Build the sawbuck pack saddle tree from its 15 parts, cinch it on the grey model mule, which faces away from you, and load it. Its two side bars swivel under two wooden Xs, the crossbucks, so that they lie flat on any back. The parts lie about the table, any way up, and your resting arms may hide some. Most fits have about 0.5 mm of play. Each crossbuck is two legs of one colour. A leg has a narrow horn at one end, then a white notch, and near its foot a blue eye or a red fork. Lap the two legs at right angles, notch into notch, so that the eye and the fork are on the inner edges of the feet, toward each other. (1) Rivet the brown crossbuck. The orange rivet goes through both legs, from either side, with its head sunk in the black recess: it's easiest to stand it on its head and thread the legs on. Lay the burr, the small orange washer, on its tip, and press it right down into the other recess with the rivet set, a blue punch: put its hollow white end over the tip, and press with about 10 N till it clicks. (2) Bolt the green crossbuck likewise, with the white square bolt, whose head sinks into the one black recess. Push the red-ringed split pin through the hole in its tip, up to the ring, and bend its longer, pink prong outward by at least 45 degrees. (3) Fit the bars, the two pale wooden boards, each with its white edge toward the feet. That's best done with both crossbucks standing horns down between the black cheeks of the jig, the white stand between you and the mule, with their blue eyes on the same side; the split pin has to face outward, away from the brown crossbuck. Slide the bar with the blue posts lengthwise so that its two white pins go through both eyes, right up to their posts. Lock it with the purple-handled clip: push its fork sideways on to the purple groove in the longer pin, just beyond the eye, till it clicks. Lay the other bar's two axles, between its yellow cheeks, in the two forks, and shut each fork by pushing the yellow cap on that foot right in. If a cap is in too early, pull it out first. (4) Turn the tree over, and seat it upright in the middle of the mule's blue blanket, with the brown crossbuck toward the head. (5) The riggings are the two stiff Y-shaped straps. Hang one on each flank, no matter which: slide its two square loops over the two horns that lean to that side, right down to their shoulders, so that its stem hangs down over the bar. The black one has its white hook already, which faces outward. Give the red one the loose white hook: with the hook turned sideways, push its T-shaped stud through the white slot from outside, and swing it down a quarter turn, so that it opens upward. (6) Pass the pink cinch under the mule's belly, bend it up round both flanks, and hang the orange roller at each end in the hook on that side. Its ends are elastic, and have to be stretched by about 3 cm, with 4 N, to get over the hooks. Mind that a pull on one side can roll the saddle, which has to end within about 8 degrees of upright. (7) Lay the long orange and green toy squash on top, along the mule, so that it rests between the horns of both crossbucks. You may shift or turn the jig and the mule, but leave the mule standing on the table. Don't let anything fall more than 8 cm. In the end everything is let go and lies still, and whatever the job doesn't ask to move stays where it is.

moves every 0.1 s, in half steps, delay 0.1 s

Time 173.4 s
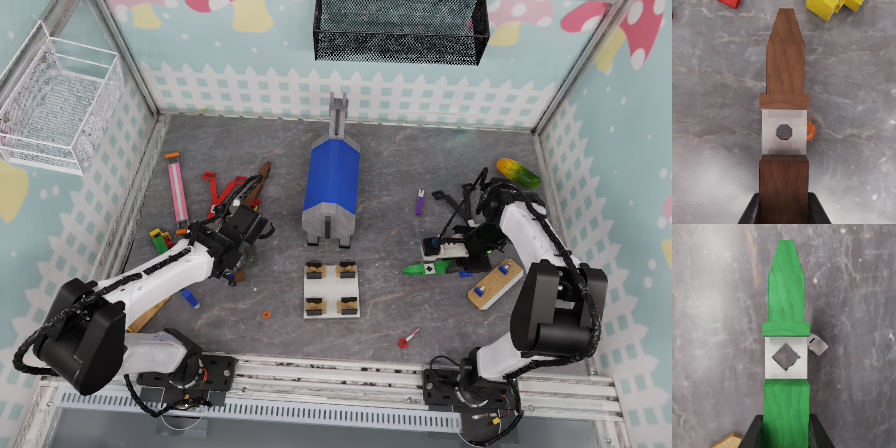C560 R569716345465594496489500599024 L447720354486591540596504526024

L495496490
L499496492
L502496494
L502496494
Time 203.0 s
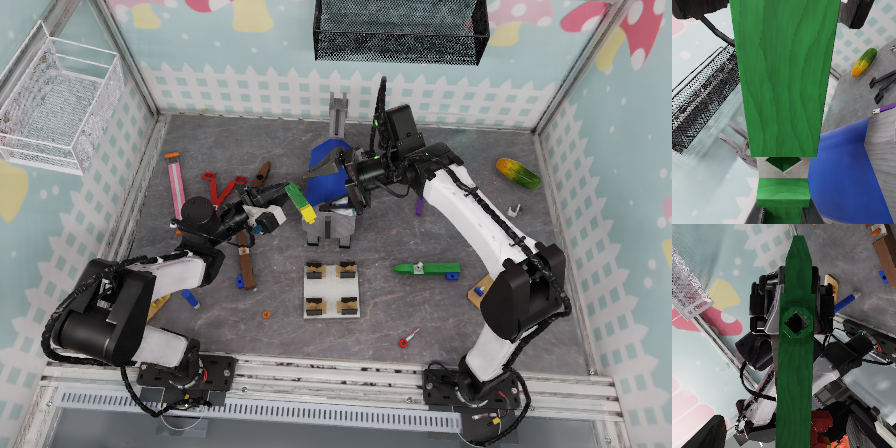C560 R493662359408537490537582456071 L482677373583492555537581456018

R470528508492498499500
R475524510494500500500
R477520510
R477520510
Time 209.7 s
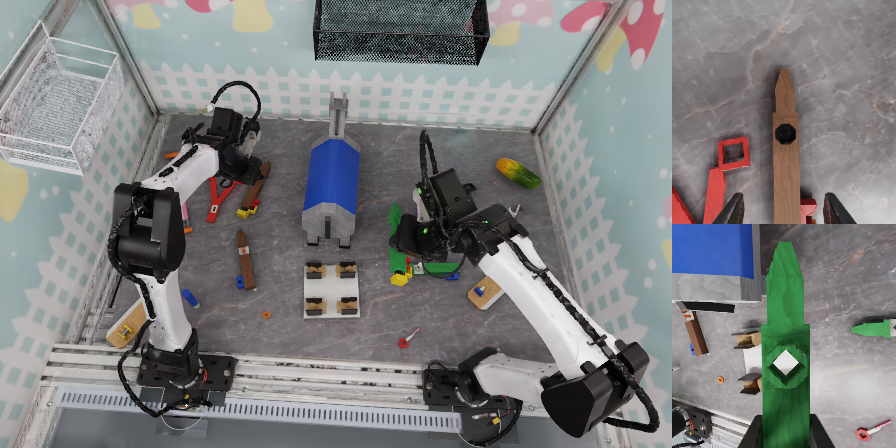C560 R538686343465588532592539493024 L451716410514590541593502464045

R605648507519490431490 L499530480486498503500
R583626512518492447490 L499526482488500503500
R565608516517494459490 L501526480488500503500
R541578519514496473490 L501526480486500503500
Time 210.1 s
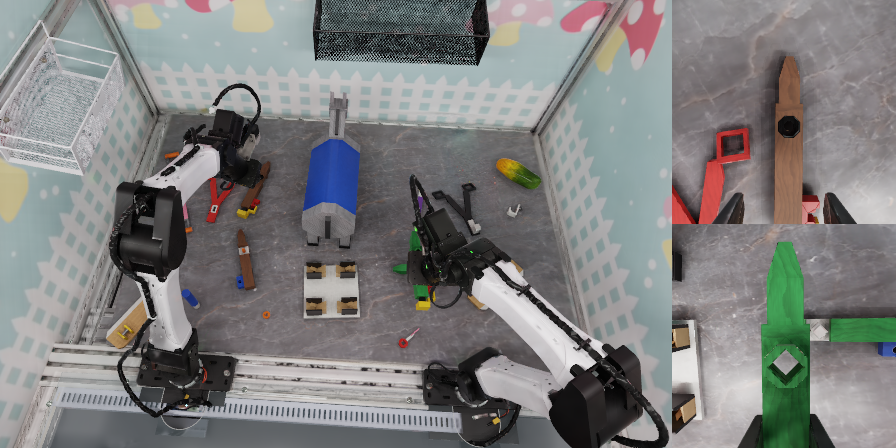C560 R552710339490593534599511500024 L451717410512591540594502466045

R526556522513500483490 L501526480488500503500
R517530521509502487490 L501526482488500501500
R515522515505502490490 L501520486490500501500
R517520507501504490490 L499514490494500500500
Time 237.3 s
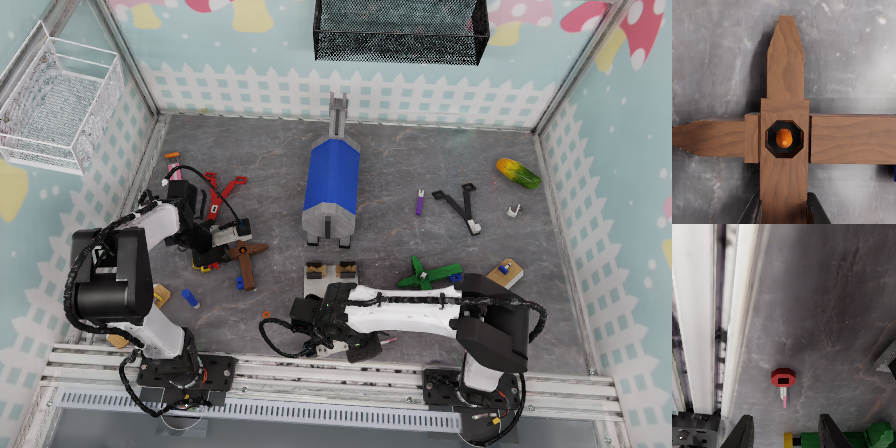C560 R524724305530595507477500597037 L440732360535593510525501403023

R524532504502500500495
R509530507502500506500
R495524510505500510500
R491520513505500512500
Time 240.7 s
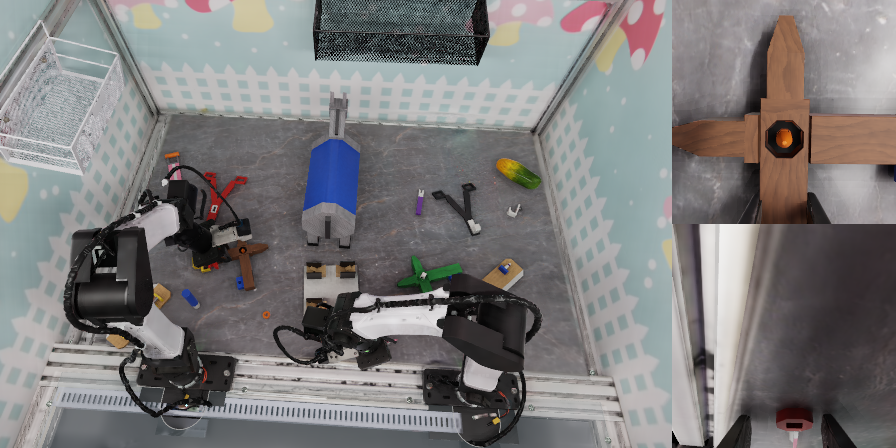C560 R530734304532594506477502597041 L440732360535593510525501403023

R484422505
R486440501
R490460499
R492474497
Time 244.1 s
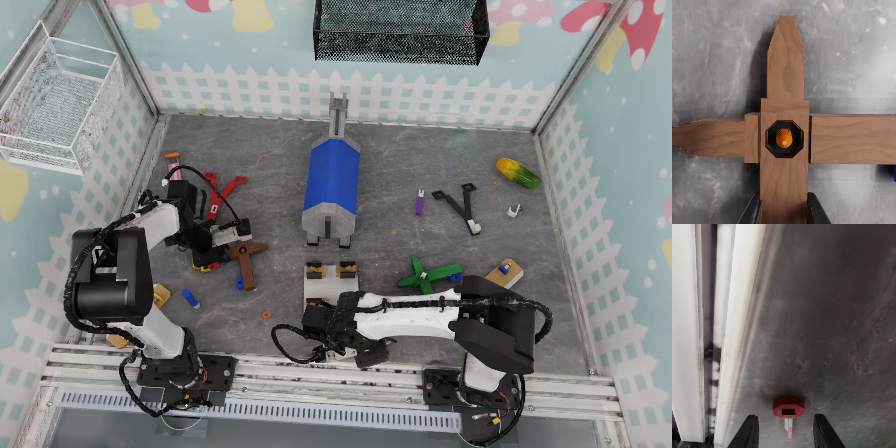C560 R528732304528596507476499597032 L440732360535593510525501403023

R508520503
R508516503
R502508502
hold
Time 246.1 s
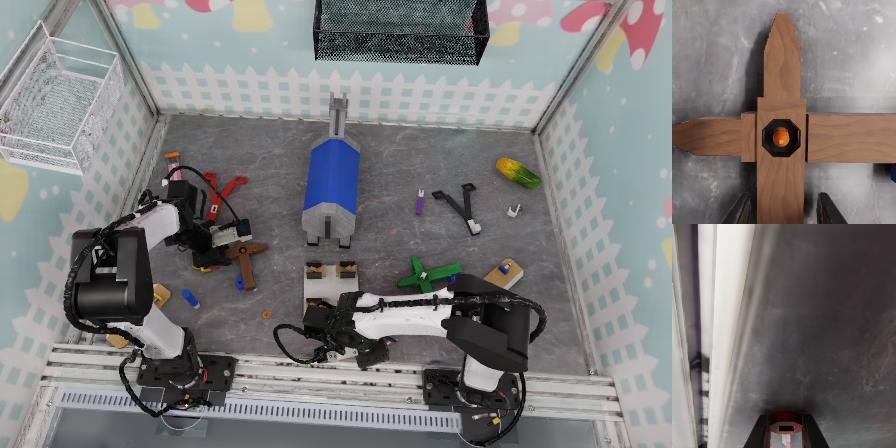C560 R529734304529595507475500597019 L440731359535593509525500403037

L522408432483468513500
L535418397469454518500
L563454367462450527500
L575482359460448535500
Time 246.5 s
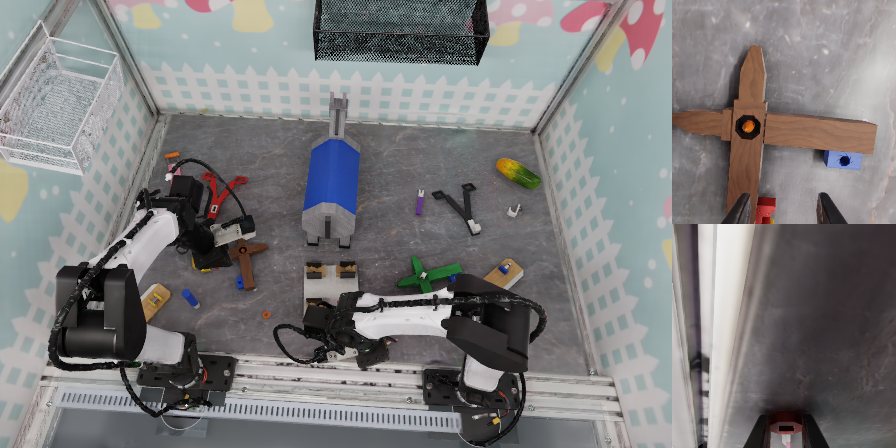C560 R529734304529595507475500597019 L447717349527596507537497407037

L579506356469450540500
L569516363481446543500
L541528397495448538500
L519536431504450530500
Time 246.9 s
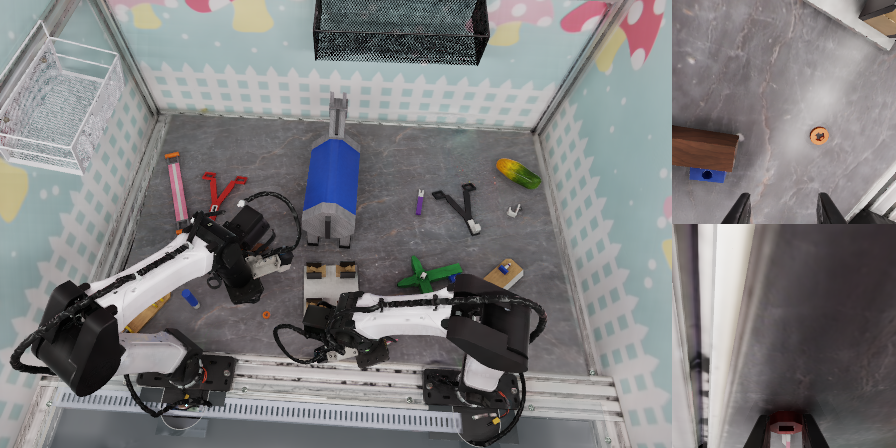C560 R529734304529595507475500597019 L462719328510599497544493411037

L498538472507456520500
L494536498507468512500
L497522510506480506500
L501510510506488502500
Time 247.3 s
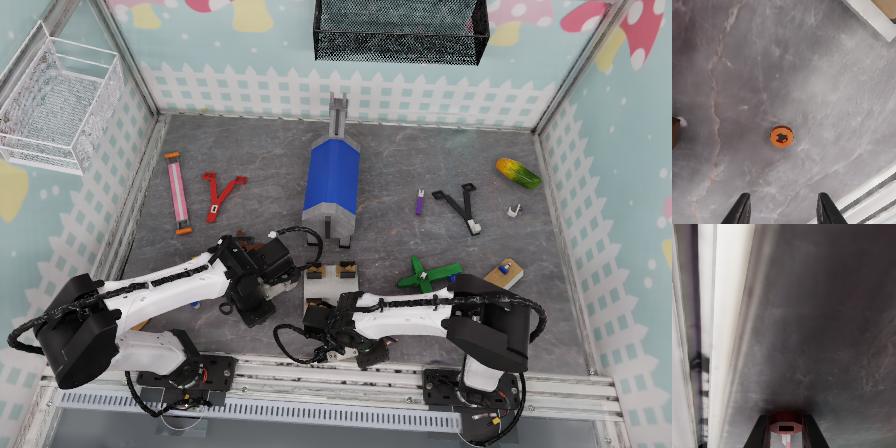C560 R529734304529595507475500597019 L463725321500600498558498419037

L501502508506494500500
L498502506504496500500
L496500504
L496500502
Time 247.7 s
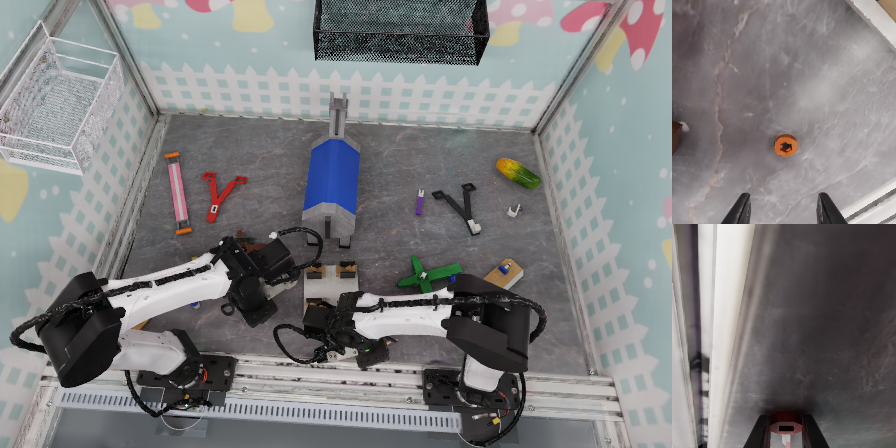C560 R529734304529595507475500597019 L464726322500600499561499421037

hold
hold
hold
hold
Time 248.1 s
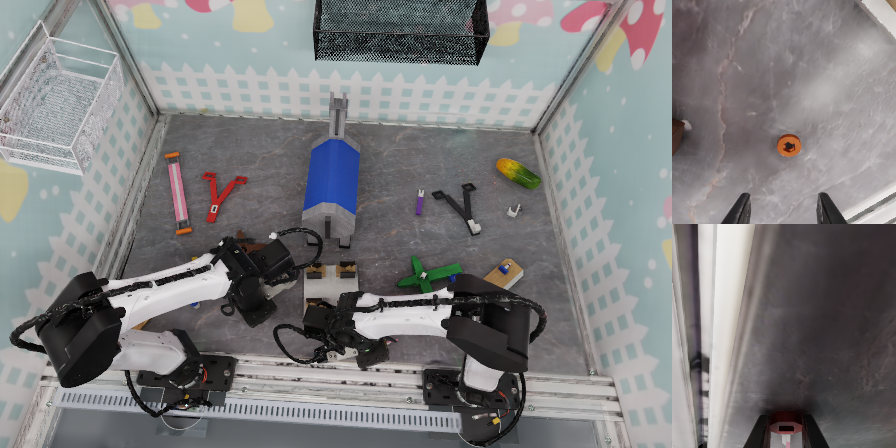C560 R529734304529595507475500597019 L463726322499600500561500421037

hold
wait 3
L506508504
L515518507
L517528507500502502500
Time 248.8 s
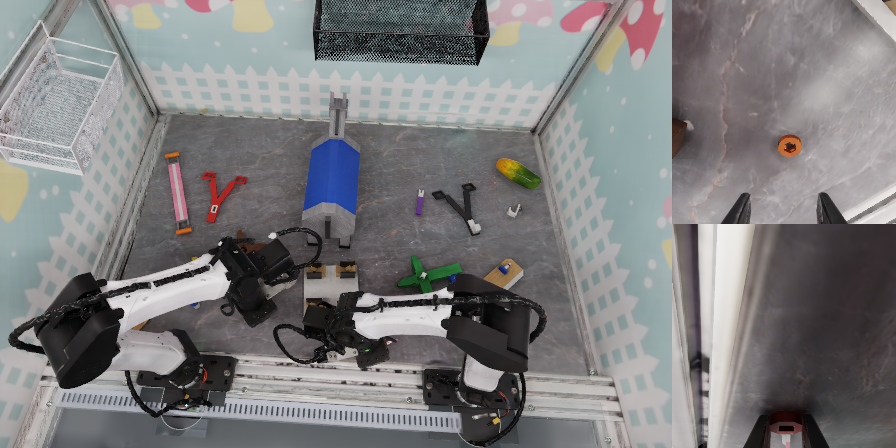C560 R529734304529595507475500597019 L464726322500600501562501421037

L512534505
L510532503
L510526505
L512522505
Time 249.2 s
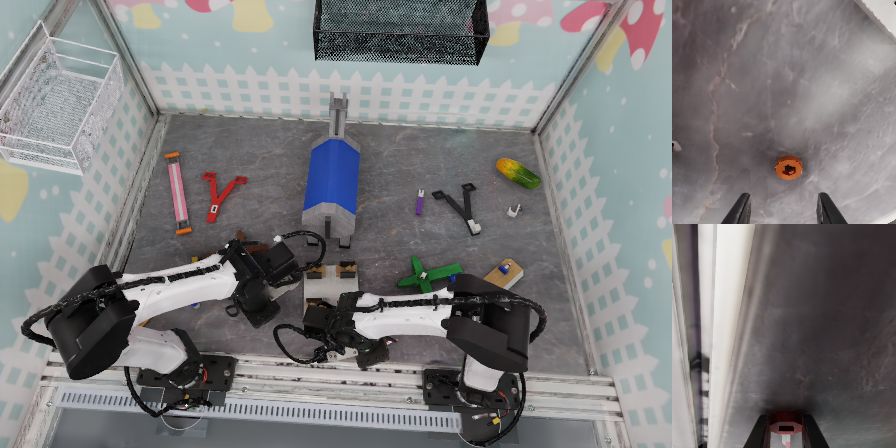C560 R529734304529595507475500597019 L465730323499600500561501421037

L508522503
L506522502
L504522502
L504518502
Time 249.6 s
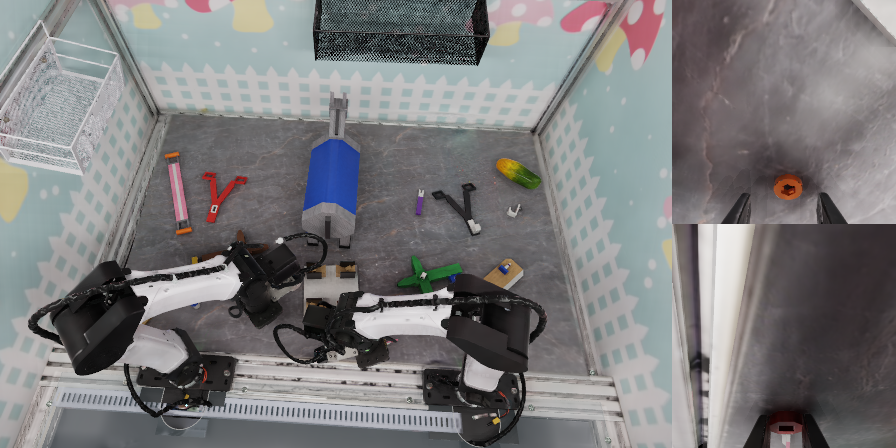C560 R529734304529595507475500597019 L465733323499600501561501421037

L504512502
L502508500
L500506500
L500506498
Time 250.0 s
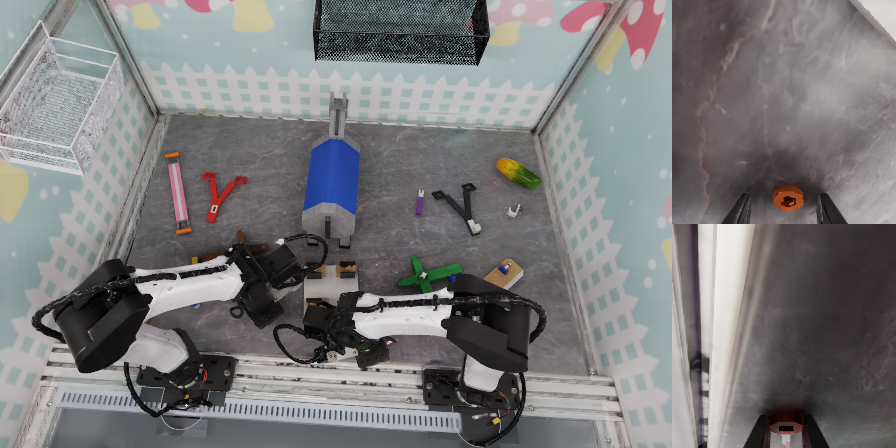C560 R529734304529595507475500597019 L466734324500600501561501421037

L500506498
L500504498
hold
hold
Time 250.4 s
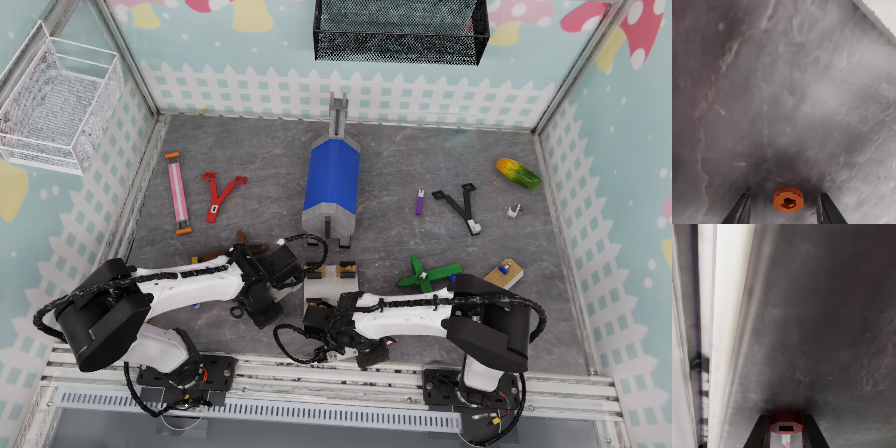C560 R529734304529595507475500597019 L466734324500600501561501421037

L500504498500500502463
L500504498500500502463
L498504500500500502484
L496504500500500502486
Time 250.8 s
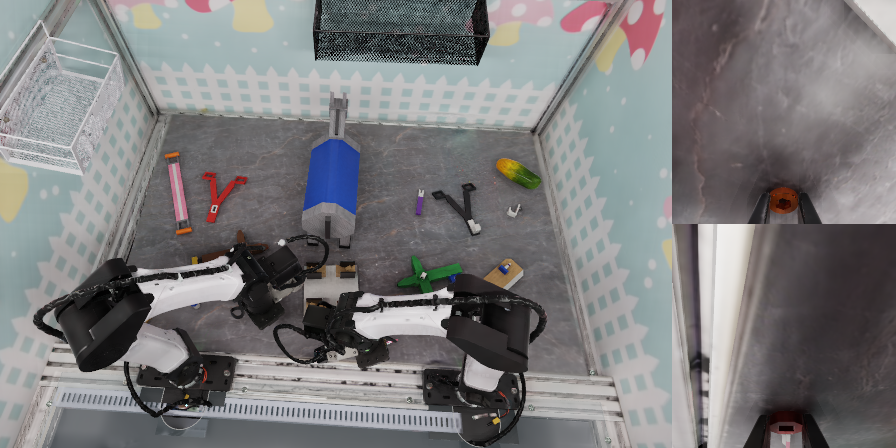C560 R529734304529595507475500597019 L466734324500600501561501421015

L496504500500500502486
L496504500500500502486
L496504500
L496504500
L496504500
L496504500
L496492502
L496478502
L491450523500490502490
L489422541500480502490
L479400580502464498490
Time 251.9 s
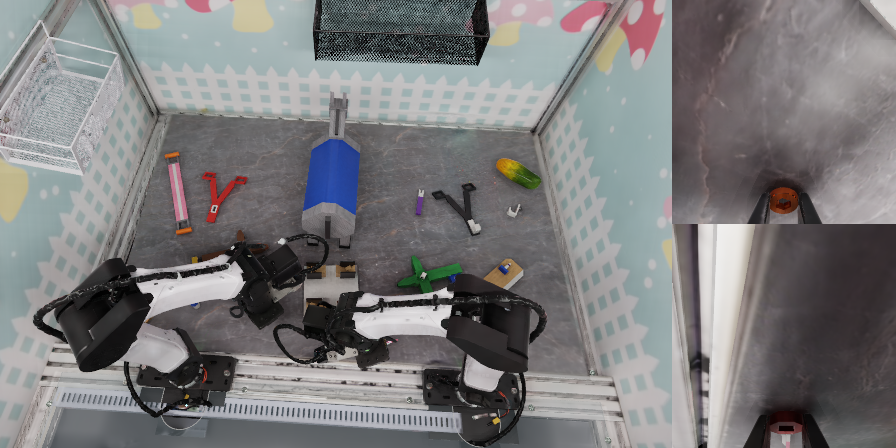C560 R529734304529595507475500597019 L466730326498600500564501423016

L461394599500452500490
L439410606498446502490
L431428605494446504490
L431464603492452505490
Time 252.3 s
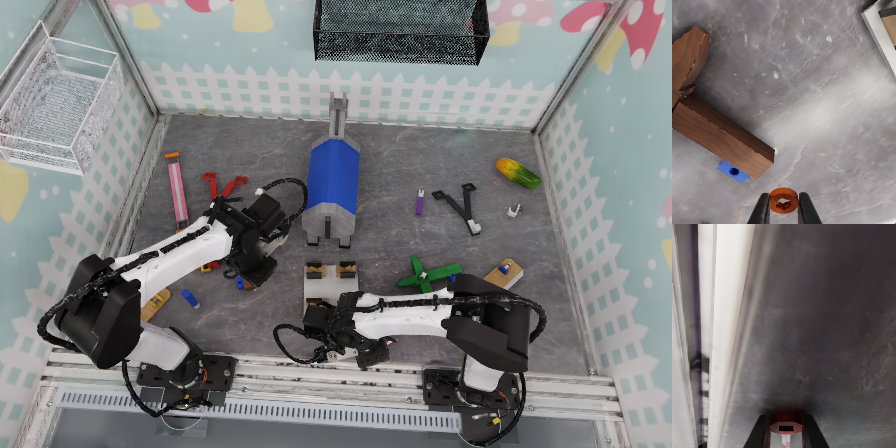C560 R529734304529595507475500597019 L461717343500600504582502443016

L437488606492458503490
L452516589494468500490
L467532572498478500490
L485530543502490498490
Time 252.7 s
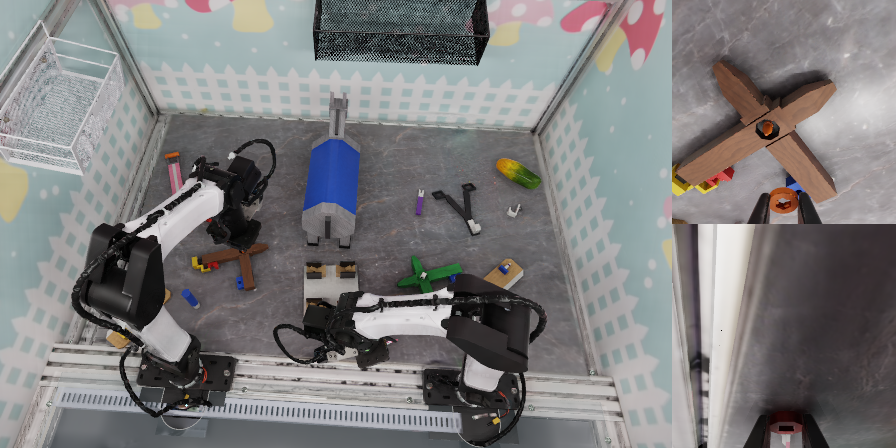C560 R529734304529595507475500597019 L450718359497600498593502465016

L498520530506496496490
L501506522508498495490
L501502512
L498500506
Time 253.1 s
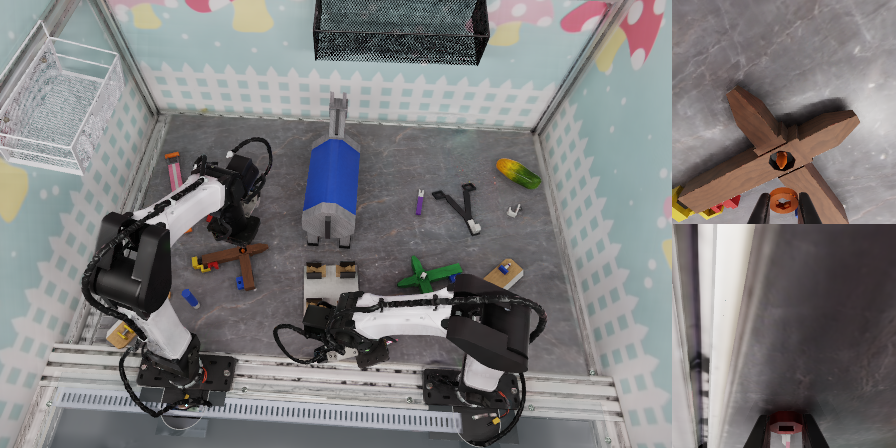C560 R529734304529595507475500597019 L450721363498600499594502467016

L496500502
L496500502
L496500502
hold
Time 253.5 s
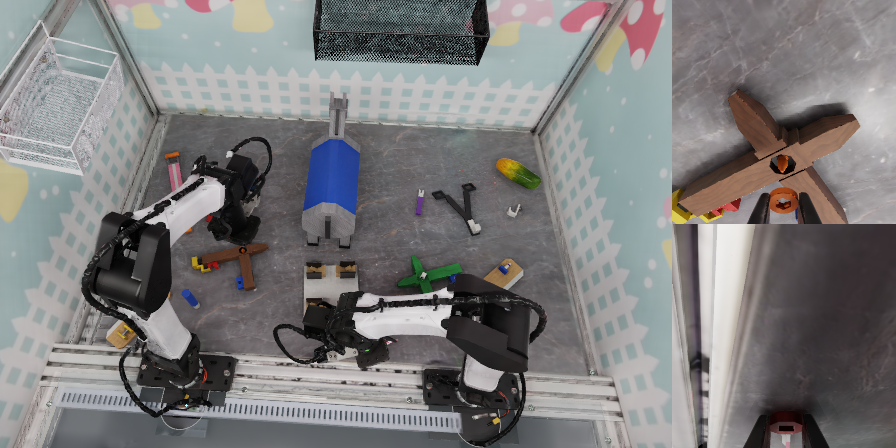C560 R529734304529595507475500597019 L449721364498600500595502468016

hold
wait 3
L502508496
L502514494500502498490
L501520492
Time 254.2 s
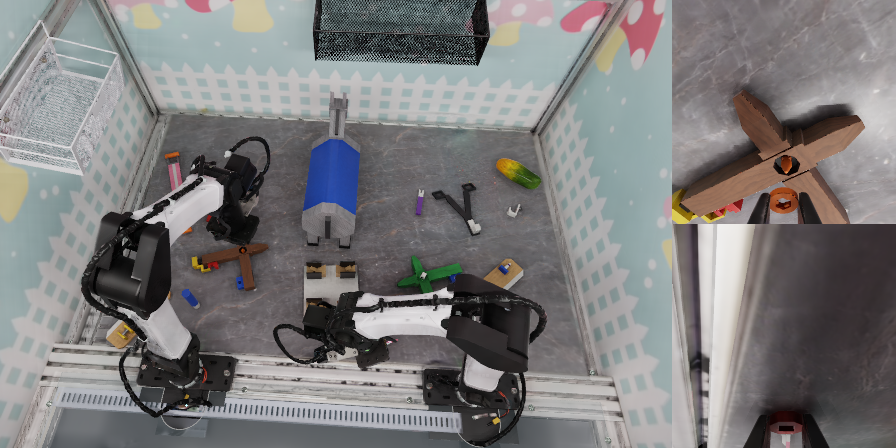C560 R529734304529595507475500597019 L449722364498600500595502468016

L502514496
L504512502
L504512504502502496490
L504516502
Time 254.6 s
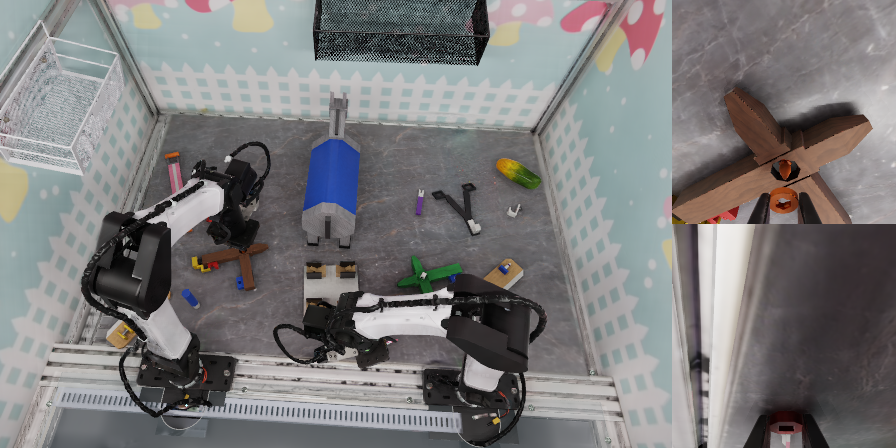C560 R529734304529595507475500597019 L449725363498600500595501468016

L502516500
L502510502
L502504502
hold
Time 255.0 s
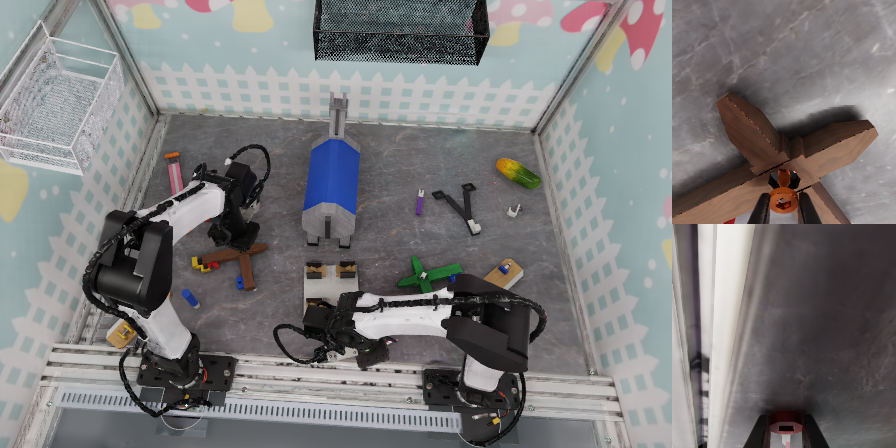C560 R529734304529595507475500597019 L449727363499600499594501467016

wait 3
L502504500
L502508500
L502510500
L502514502
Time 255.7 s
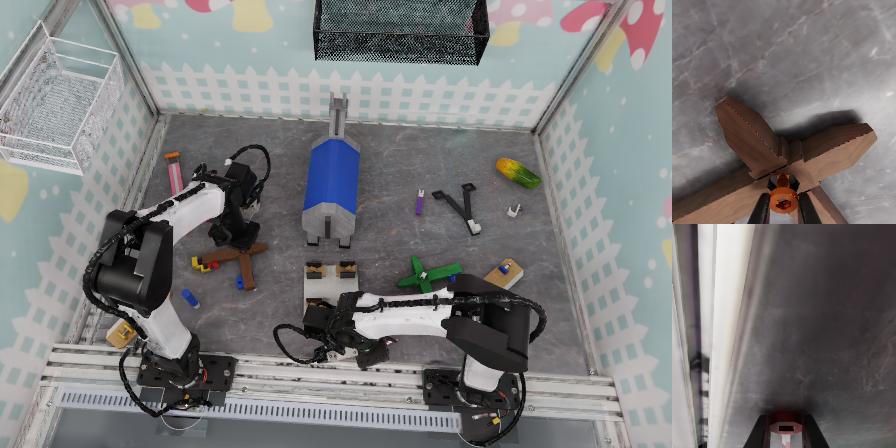C560 R529734304529595507475500597019 L449727363500600500594500467016

L502512502
L502512504
L502508502
L502506502
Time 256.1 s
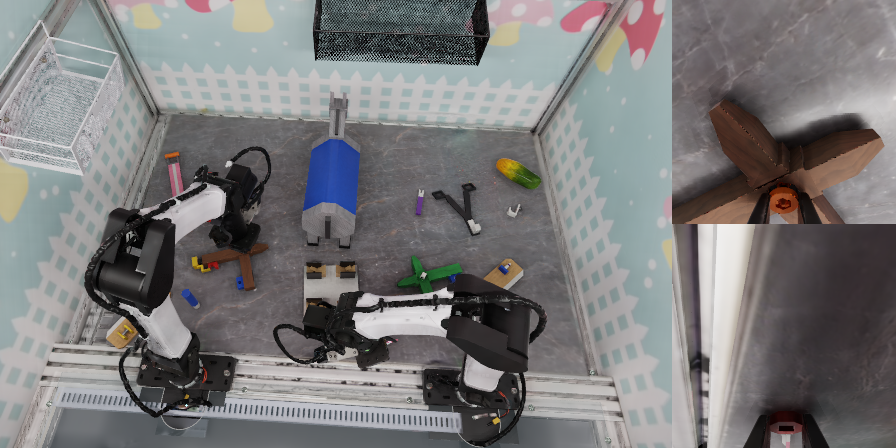C560 R529734304529595507475500597019 L449729363499600499594500467016

L502506500
L502506500
L502506500
L502506500
L500500500
hold
L500498500
L500496500
L500494500
L500494500
L500494500500500500514
L500494502502500500514
L500482502500500500512
L500470500
L495440488
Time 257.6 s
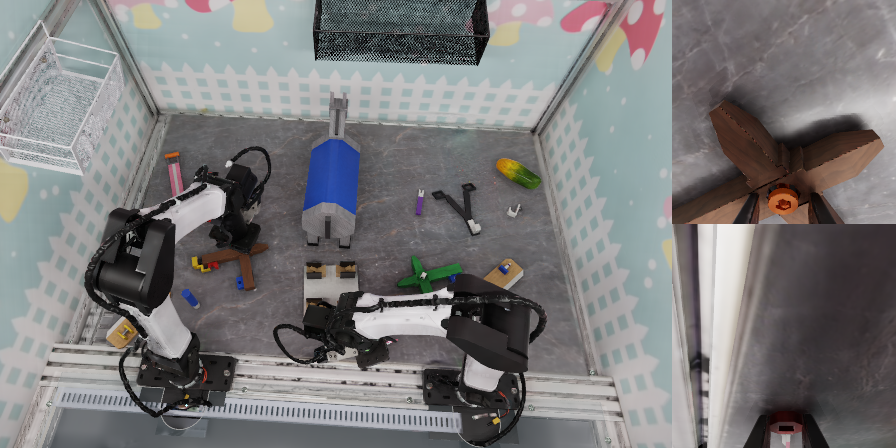C560 R529734304529595507475500597019 L449729363499600499594500467028

L491410481
L475386452504496500519
L461374424504492500519
L437390394502484500510
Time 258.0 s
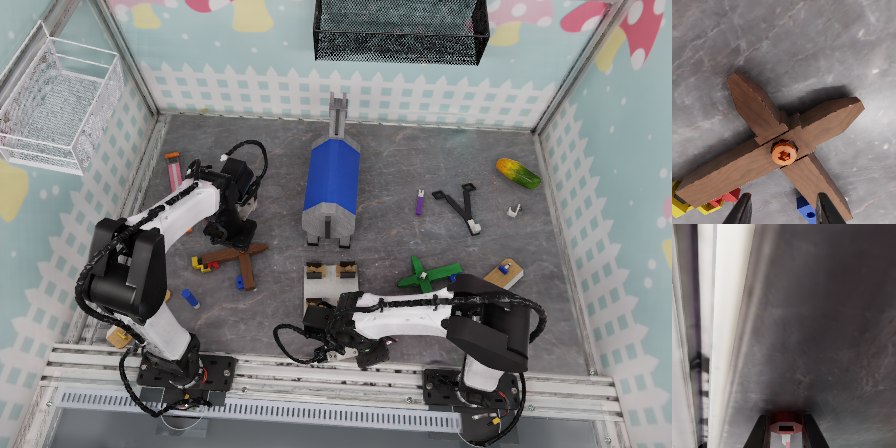C560 R529734304529595507475500597019 L448719360500600500595500468041

L419412375496476502500
L403450364490462503500
L399470364488454503500
L416496383490454503500
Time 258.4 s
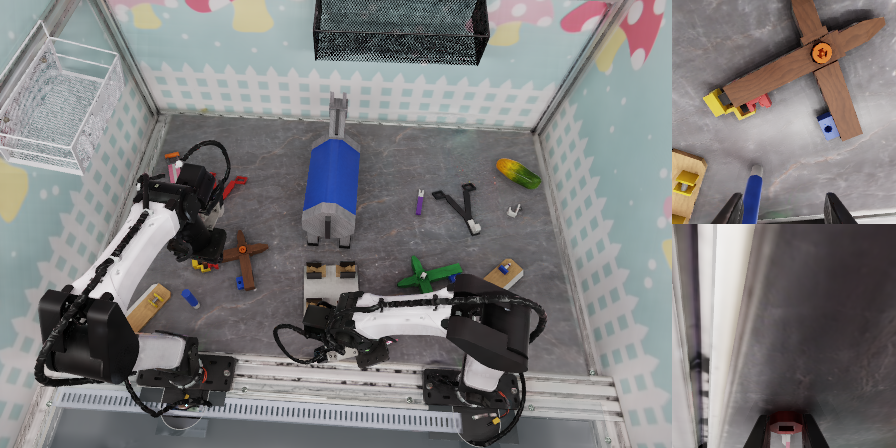C560 R529734304529595507475500597019 L435705344500600504598500482046

L437510402492462503500
L466520436494476500500
L481520461496486500500
L493510482
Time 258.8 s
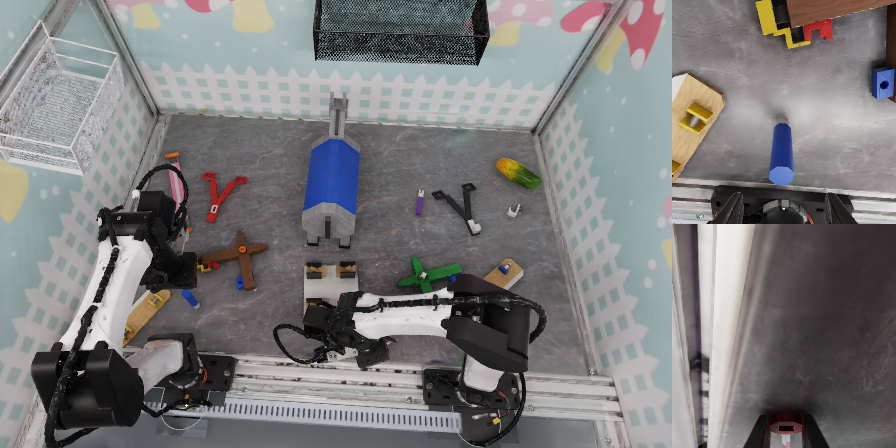C560 R529734304529595507475500597019 L425707331500600500600500502046

L497502492
L498496500
L498494500
L500494498
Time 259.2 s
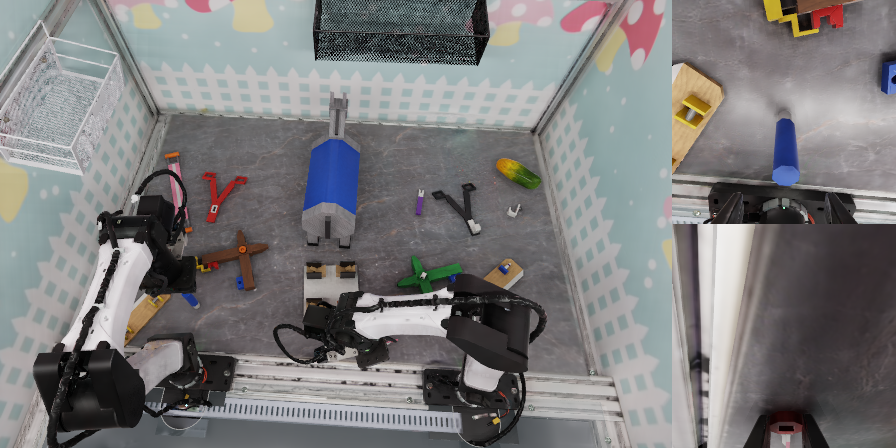C560 R529734304529595507475500597019 L424709329500600498600500503046

L500496498
hold
hold
hold
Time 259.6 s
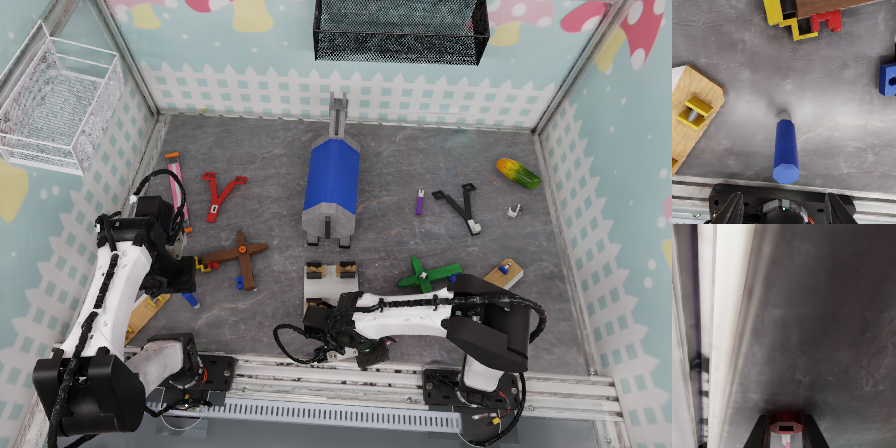C560 R529734304529595507475500597019 L424708329500600500600500503046

hold
L502516498498502502500
L504530500498504500500
L504540502500504500494
L503538510502504500494
L503532514504504502500
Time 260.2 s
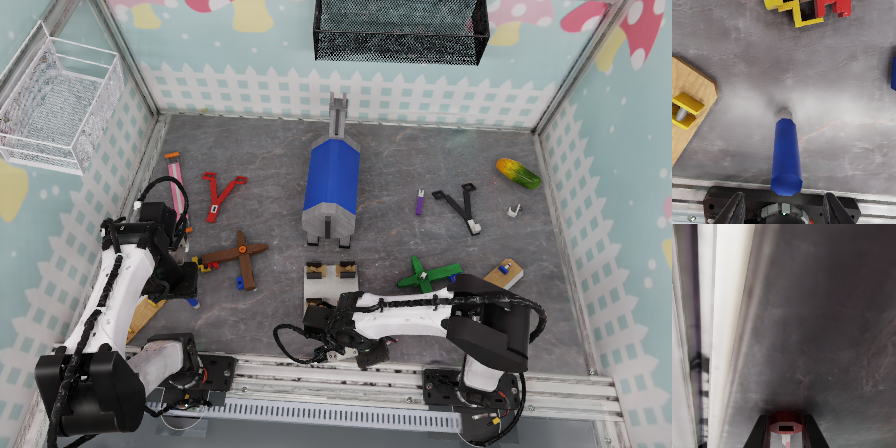C560 R529734304529595507475500597019 L424713328500600497600500503043

L503526516506504502500
L503522514
L503514512
L501512512
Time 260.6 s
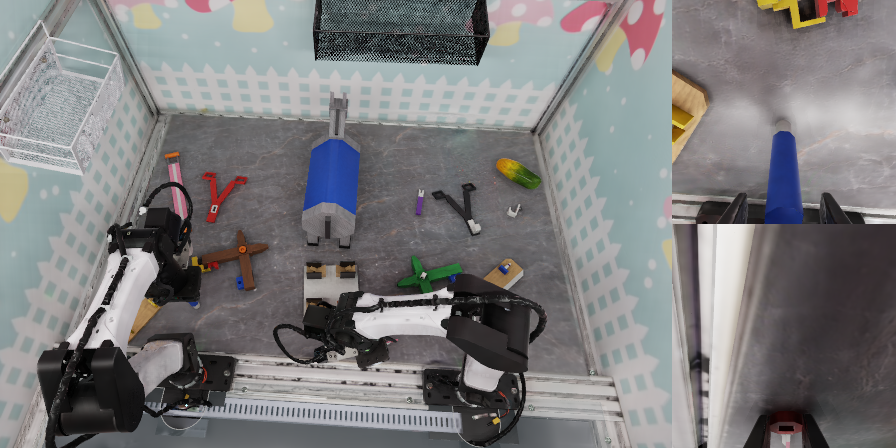C560 R529734304529595507475500597019 L425718328500600498600500502041

L501514512
L501518508
L501516508
L501510508
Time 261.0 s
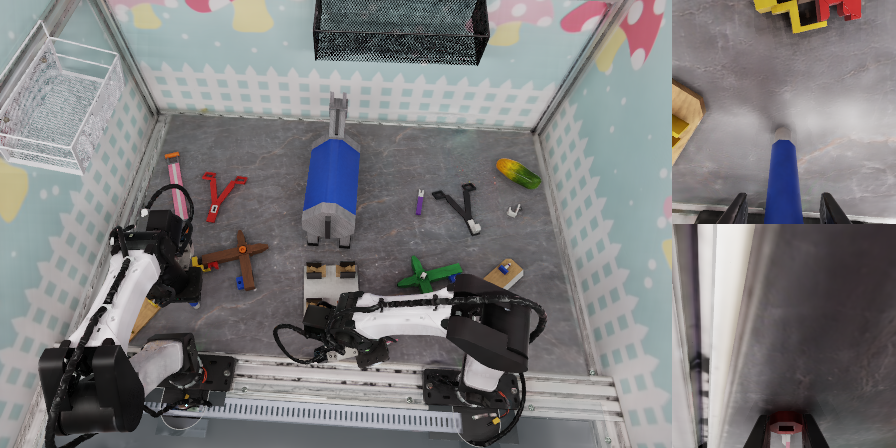C560 R529734304529595507475500597019 L425719328500600499600500502041

L501506510
L503504508
L502504506
L502502504
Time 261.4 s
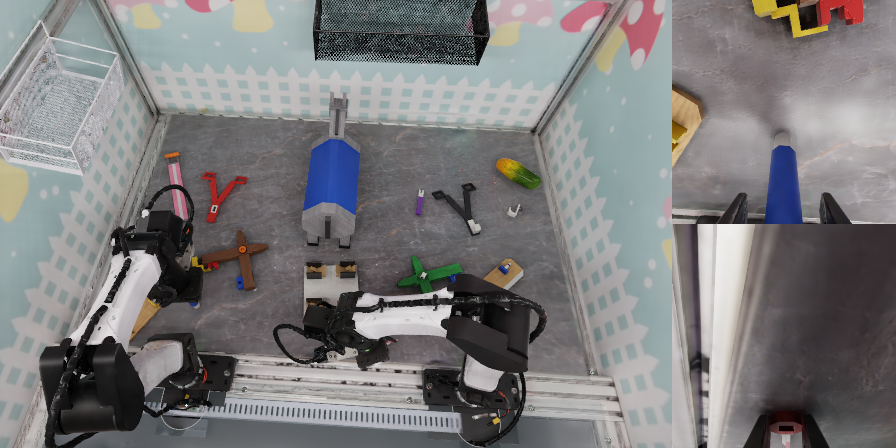C560 R529734304529595507475500597019 L425720329500600500600500502041

L500502504
L500502504
hold
hold
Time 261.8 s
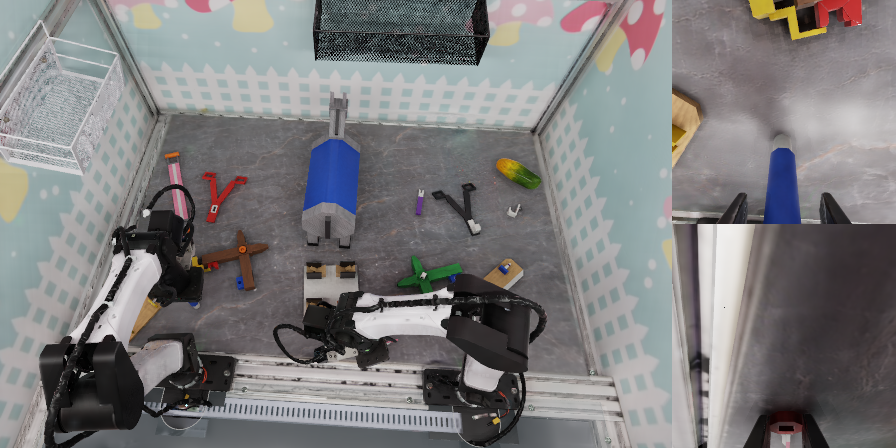C560 R529734304529595507475500597019 L425720329500600500600500502041

hold
L500500500500500500460
L500500500500500500460
L500500500500500500482
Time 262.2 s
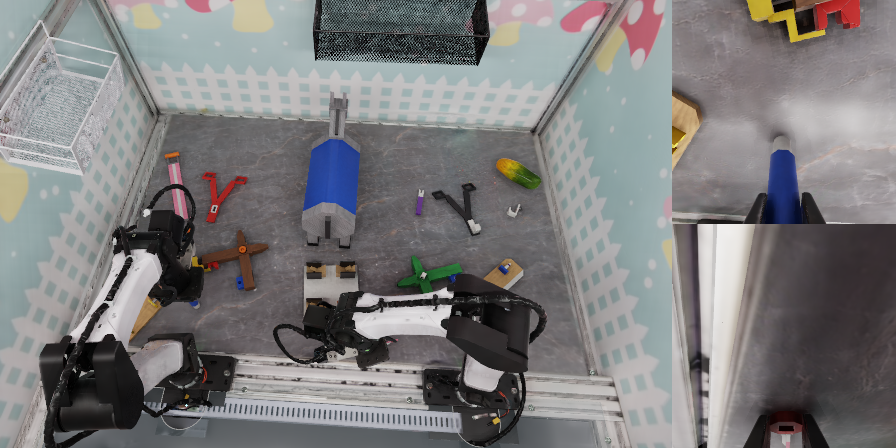C560 R529734304529595507475500597019 L425720329500600500600500501018

L500500500500500500484
L500500500500500500484
L500500500500500500484
L500488500
L500476500
L505448512500502500490
L510422525500506500490
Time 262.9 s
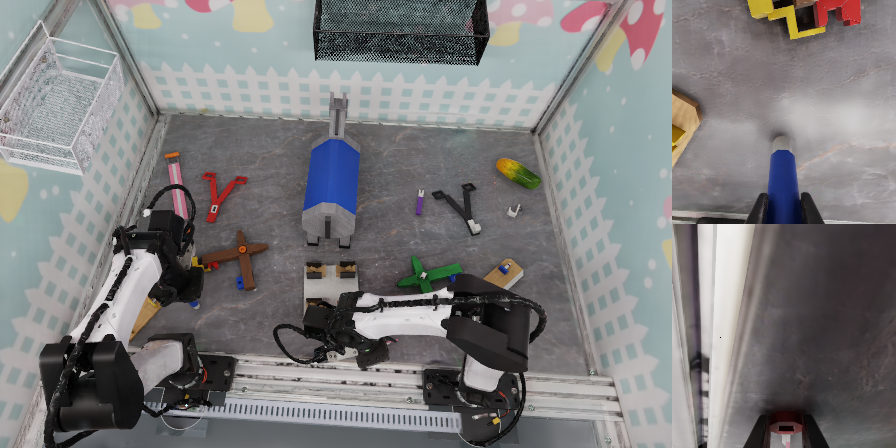C560 R529734304529595507475500597019 L425720329500600499600500501018

L526412558502514500490
L539420576498522498490
L558438592496528498490
L571448603498530498490
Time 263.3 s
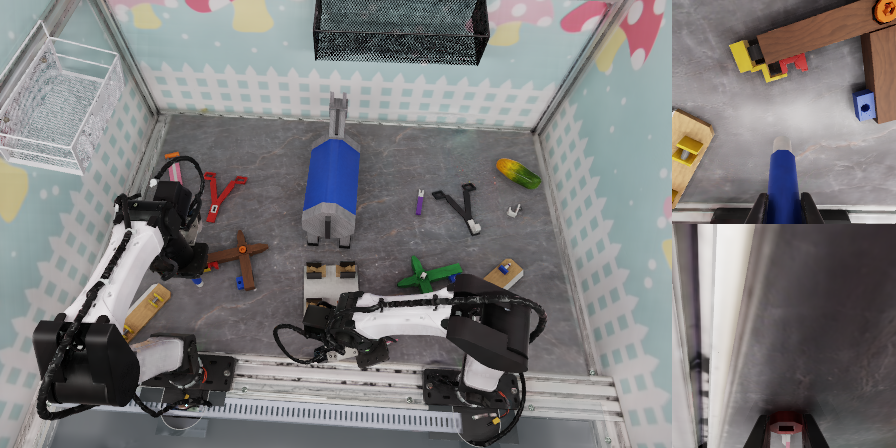C560 R529734304529595507475500597019 L431707342500600500599500489018

L581464605500530498490
L587474598502530498490
L571496573500522498490
L556512554500516498490
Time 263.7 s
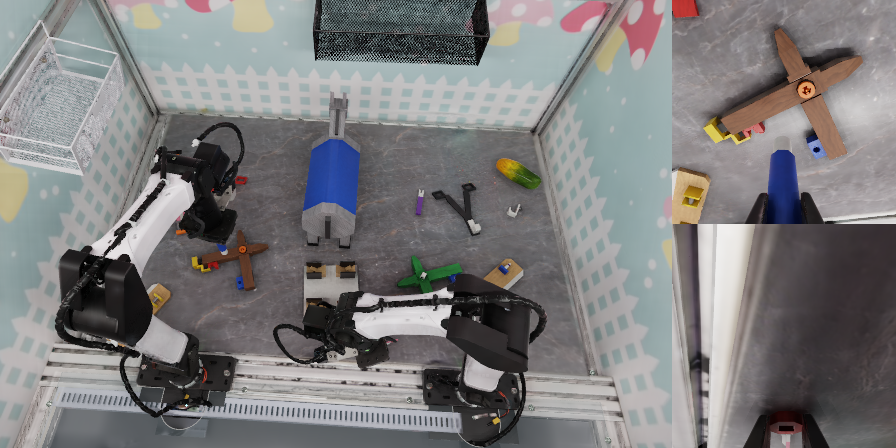C560 R529734304529595507475500597019 L443704358500600500596500473018

L530520530502508498490
L515518521504504498490
L507506516506502498490
L505504508
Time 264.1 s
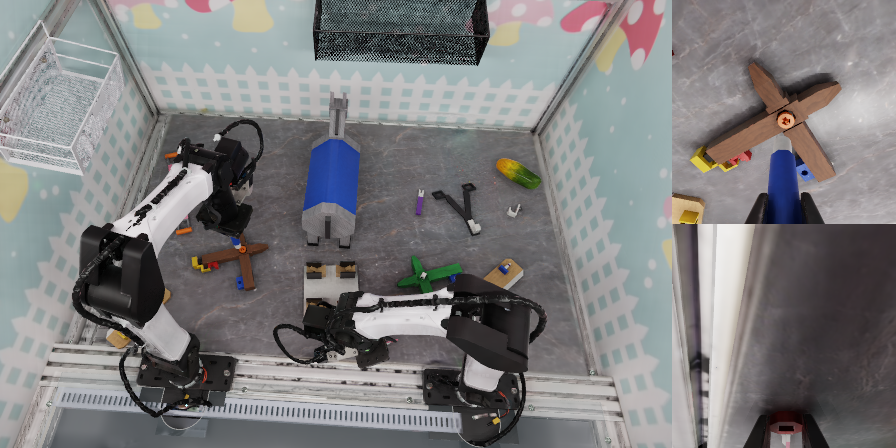C560 R529734304529595507475500597019 L448707362500600499595500469018

L502502504
hold
hold
hold
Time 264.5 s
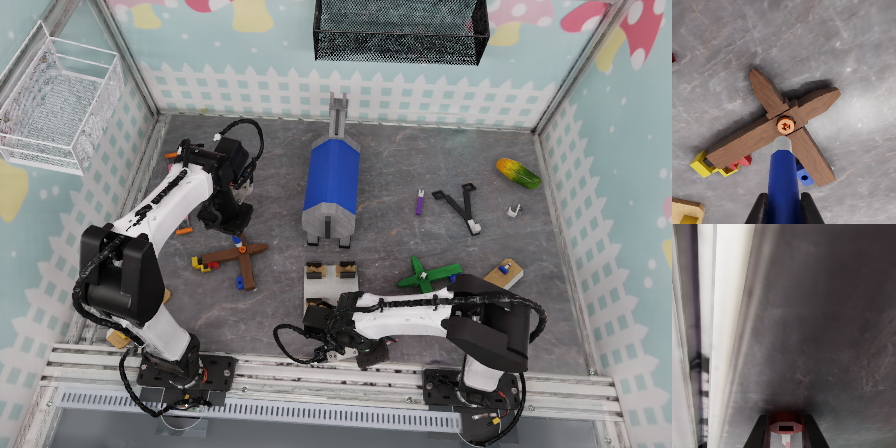C560 R529734304529595507475500597019 L448708363500600500595500469018

L504506500
L506512500500502498490
L506518500
L504518502
L504518504
L506514506
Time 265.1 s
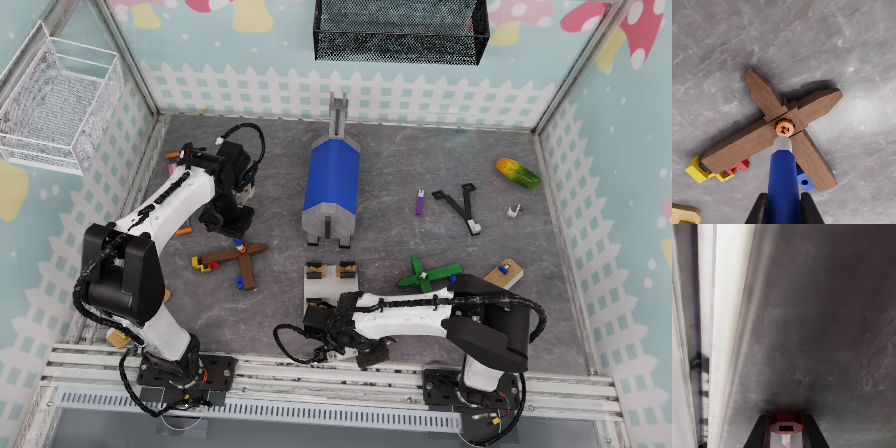C560 R529734304529595507475500597019 L449710363500600500595500468018

L504512504
L504512504
L504508502
L504504502
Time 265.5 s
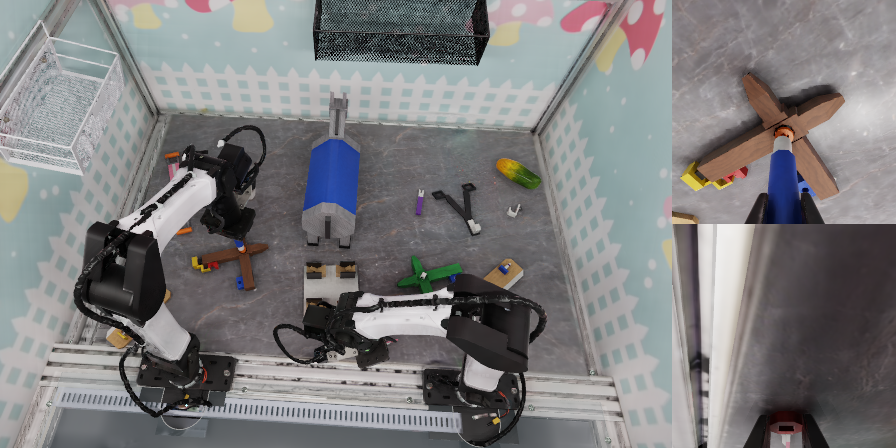C560 R529734304529595507475500597019 L449712363500600500595500468018

hold
hold
hold
L502506498500500496490
L500512498
